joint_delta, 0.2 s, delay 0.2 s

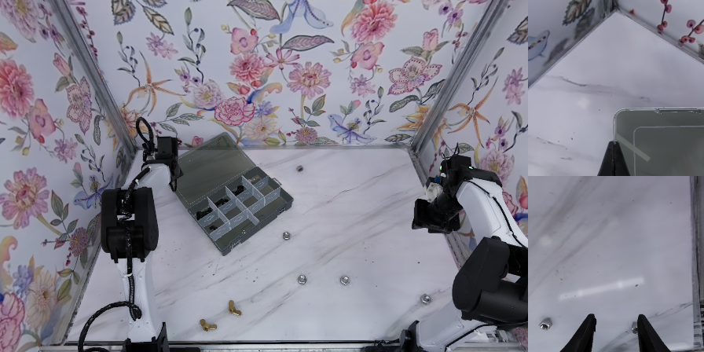R joints -18 93 78 -67 -2 -3, 303 -396 138, 13 0 -99, -26 -97 -3, 40. L joints 2 127 96 -23 -24 -29, 551 397 77, 53 44 -73, 64 -77 0, 2. Camera -124 40 870, 64 0 -76, -1 -100 -1

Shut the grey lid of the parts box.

R500500500500500500499 L433364235950315621498
